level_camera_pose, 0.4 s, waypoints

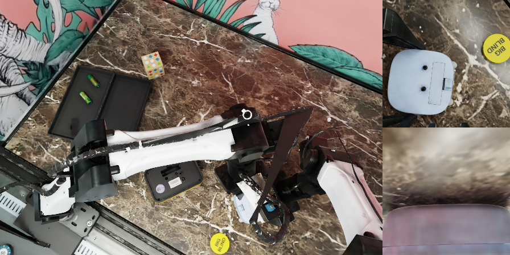R 179 715 45, -56 80 -20, 30 -2 -95, 96. L 122 625 57, 16 88 -45, -91 -5 -42, 20. Camera 753, 0 94 33, 100 0 0
R545679261444580480530498405096 L531656264516588455409495458020

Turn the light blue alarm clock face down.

R545678262444581482530499405096 L532664259518593467405508470020
